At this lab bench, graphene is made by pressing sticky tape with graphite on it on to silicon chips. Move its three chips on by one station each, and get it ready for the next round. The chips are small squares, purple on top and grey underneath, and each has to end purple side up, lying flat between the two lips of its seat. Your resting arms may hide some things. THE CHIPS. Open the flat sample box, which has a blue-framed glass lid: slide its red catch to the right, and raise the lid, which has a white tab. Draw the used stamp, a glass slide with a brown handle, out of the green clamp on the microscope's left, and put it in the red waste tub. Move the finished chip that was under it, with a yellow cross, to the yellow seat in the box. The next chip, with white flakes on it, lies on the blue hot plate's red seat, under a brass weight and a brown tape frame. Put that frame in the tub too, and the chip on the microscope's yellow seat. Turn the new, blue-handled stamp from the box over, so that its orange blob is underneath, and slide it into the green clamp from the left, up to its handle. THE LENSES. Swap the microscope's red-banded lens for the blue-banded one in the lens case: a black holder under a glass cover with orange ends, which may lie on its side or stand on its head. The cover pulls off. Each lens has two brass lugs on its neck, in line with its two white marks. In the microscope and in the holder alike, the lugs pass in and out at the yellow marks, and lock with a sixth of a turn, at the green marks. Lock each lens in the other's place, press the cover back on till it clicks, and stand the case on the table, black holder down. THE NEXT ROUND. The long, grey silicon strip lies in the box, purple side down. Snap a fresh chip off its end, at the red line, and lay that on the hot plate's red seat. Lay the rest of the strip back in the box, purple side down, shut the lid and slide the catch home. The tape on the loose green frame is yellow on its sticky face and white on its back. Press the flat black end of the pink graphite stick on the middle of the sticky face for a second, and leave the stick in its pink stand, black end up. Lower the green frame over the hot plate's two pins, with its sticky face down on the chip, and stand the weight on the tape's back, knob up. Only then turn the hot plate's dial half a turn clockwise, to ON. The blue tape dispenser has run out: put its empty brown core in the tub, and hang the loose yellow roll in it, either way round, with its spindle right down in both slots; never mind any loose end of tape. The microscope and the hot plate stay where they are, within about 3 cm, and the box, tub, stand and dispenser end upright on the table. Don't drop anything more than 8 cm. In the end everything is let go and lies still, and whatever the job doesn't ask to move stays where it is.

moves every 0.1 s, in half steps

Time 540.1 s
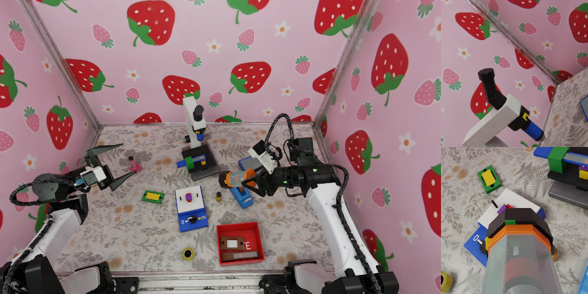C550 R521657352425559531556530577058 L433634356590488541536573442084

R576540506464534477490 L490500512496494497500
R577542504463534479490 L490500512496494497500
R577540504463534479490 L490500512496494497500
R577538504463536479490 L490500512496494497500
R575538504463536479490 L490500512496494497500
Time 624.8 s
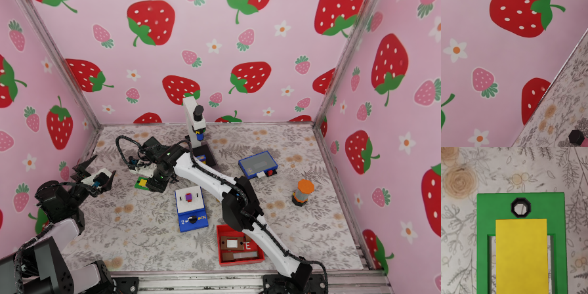C550 R435693367452587509520501598046 L397667375536504593555580475081

R502496498
R500492500
R500490500
R500488502
R500488502
R498486502
R498486502
R498486502
R498486502
R526476493491506506490
R552466483478514510490
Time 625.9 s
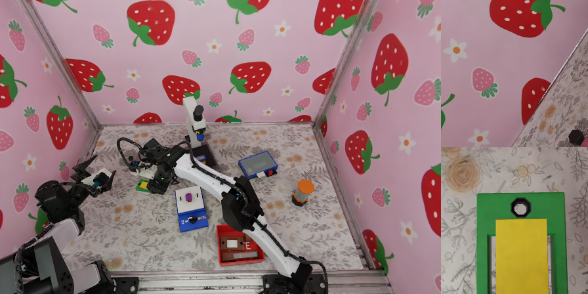C550 R437696365454589505521505598046 L397667375536504593555580475081

R548460481478514510490
R547430489478520520490
R549420487477522524490
R542438482478518518490
R536442484480516519490 L531500490502510498500
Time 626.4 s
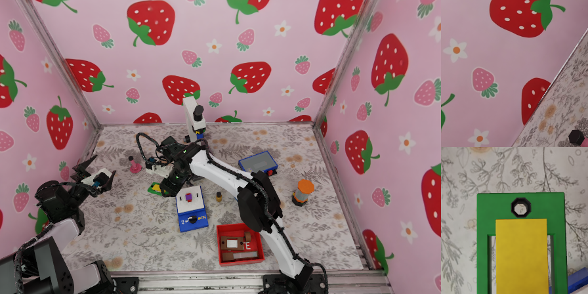C550 R449690360450587495532523592046 L397667375536504593555580475081

R529448485480516519490 L561500481504520499500
R541456477477516516490 L583500473506530499500
R531456486483512515490 L569502470508524500500
R531450488482512517490 L567502468508524500500
R534448484481514517490 L574500465508526500500
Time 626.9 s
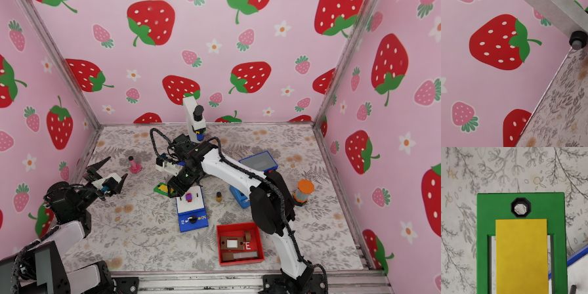C550 R456687356446583489538536585046 L409667372549502587552579469081

R545450478477516516490 L589498462510532500500
R534454484483512513490 L565498468510524502500
R534454484483512515490 L563500469508522500500
R537456479481512515490 L568500466508524500500
R548460473475514514490 L585502461510530500500
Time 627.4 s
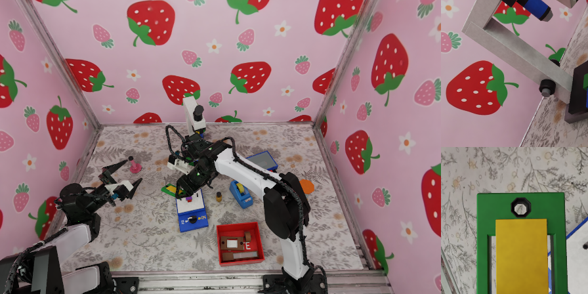C550 R465682352440578482544551574046 L426667367567498575545581462081

R534460482483512513490 L559502469508522500500
R534458480481512513490 L557502470508520500500
R539460475477512514490 L563506469506522499500
R548460471473514513490 L580510464506528499500
R539464479480510510490 L556510474504518499500
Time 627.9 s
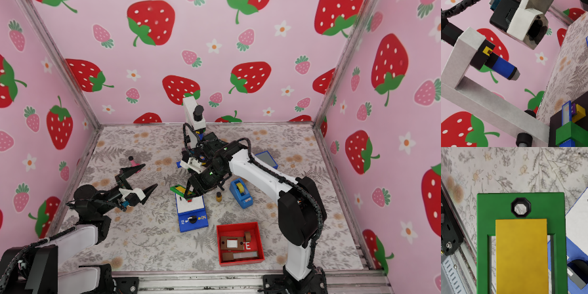C550 R473678348434572478548563561046 L441666361580494560537583458081

R534460480479510512490 L554510476504518499500
R535460478477510512490 L560508473506520499500
R545460476471514513490 L575508468506526499500
R536464482478510510490 L551504477506516499500
R521468486478510510490 L548498483509514498500
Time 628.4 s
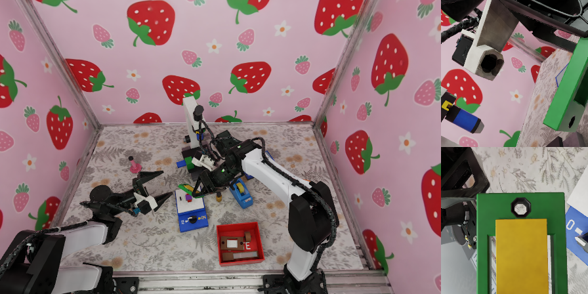C550 R479673347428565475549573548046 L455668356590494544529583453081

R510474488475510512490 L556492484511516498500
R508478491473512511490 L567492482511520498500
R509480494478512510490 L552488485513514496500
R507474497473514513490 L523488496511504496500
R506470499466518516490 L504492503509498498500
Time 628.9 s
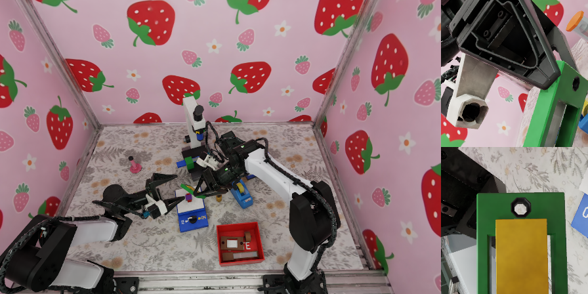C550 R480672346425559471550580533046 L466668352595492531523584451081

R507466505460522519490 L497490507507494497500
R506462509457526520490 L497492507506494499500
R502460511457526522490 L495494505504494499500
R500458512457526522490 L497496506504494499500
R499454514459524523490 L497496506504494499500
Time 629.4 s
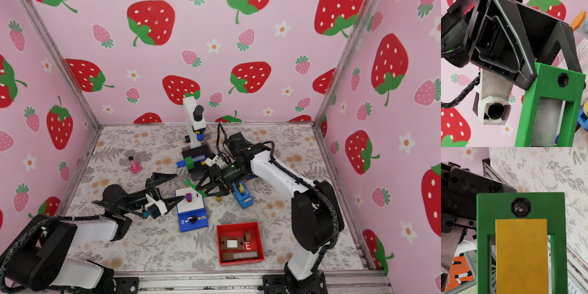C550 R482670348415544470546589497046 L466667352595491532524585453081

R501454516459524523490 L495496505504494499500
R500460512472518519490 L495498505504496499500
R500460512474516519490 L495498505
R499460514474516519490 L495498505
R501462515479516516490 L495498505
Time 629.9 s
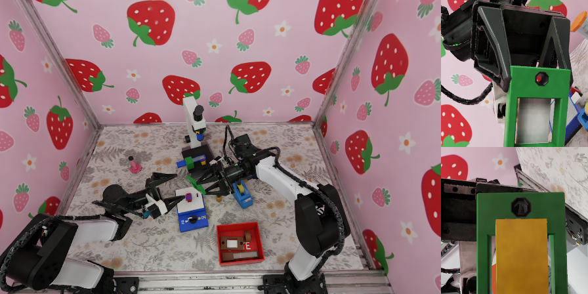C550 R482667350408531474538588471046 L466667352594491532524585453081

R503462517476518518490 L495498503
R501458518476518518490 L495498503
R501460516479516516490 L495498503
R499460516489510514490 L495498505
R500464512500504512490 L495498505
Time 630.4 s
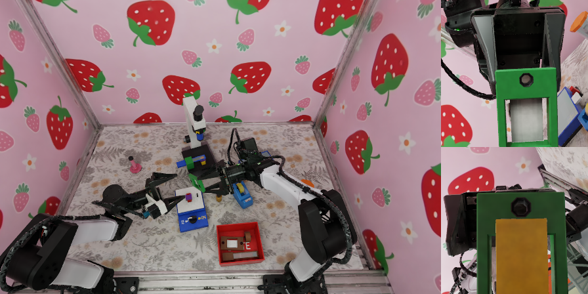C550 R482665352405522479530583452046 L466667352594491532524585454081

R502470509504502509490 L495498505
R505476505507500507490 L495498503
R506480503509500506490 L495498503
R504480503509500506490 L495498503
R504480503509500506490 L495498503
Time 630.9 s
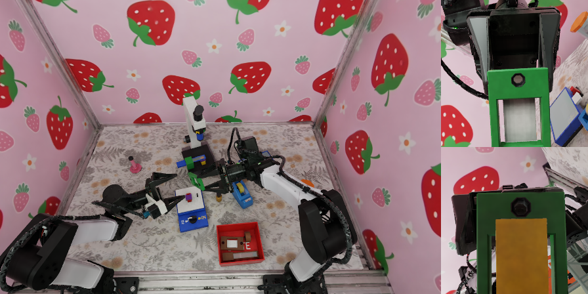C550 R482664352404521479528582451046 L466667352594491531524585454081

R504480503509500506490 L497498504
R504482503509500506490
R504482503509500506490 L497500504
R504484501509500506490 L495500503
R504486501507500505490 L497500504
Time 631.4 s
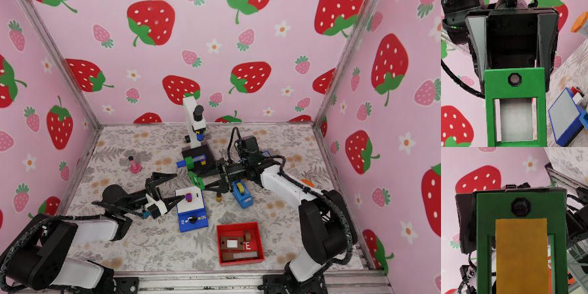C550 R482663353404520480527583452046 L466667352594490531524586454081

R504488501507500503490 L497500504
R504488501507500503490 L497500504
R504488501507500503490 L497500504
R504488501507500503490 L497500504
R504488501507500503490 L497500504
R504488501506500503490 L497500504
R504488501507500503490 L497500504
R504490501506500503490 L497500504
R502492500506500503490 L497500504
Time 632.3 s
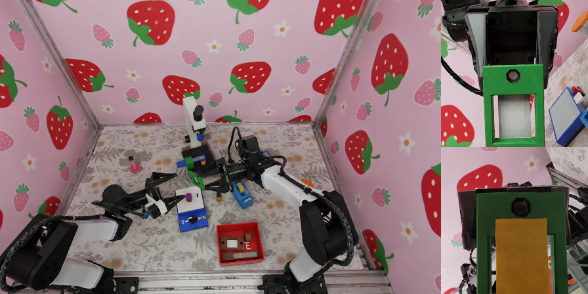C550 R482663353404520480527584453046 L466667352594490532524586454081

R502492500
R502494500
R502494500
R502494500
R502496500
R502496500
R502494500
R502496500
R502496500 L517502509498498502500
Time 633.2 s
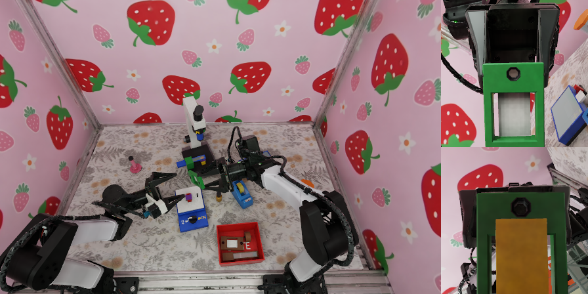C550 R482663353404519480527584453046 L466667353594490533525586455081

R502496500 L533500519
R502496500 L545500529
R502496500 L547504533494496501500
R502496500 L533508529493494503500
R502496500 L528506524493494503500
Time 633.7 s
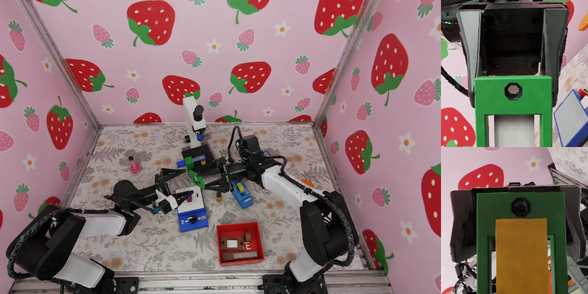C550 R482662353404519480526585454046 L473666356594490533525586456081

L524504521496496501500
L521506516
L520508514
L518504512
L522500512
